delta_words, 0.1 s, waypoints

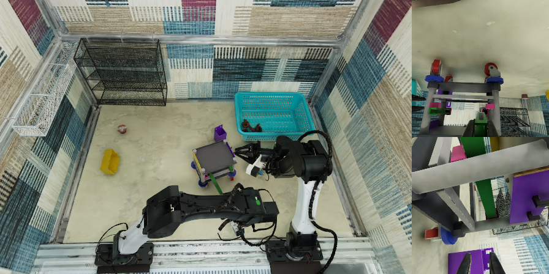R 149 892 547, -99 3 15, 0 -97 23, 18. L 75 856 333, -27 74 61, -91 0 -41, 11. Camera 982, 1 82 57, 100 -1 0

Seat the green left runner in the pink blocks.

R left 7 down 6 away 2 tipaway 9 ccw 3 close 1 L tipaway 0 close 11
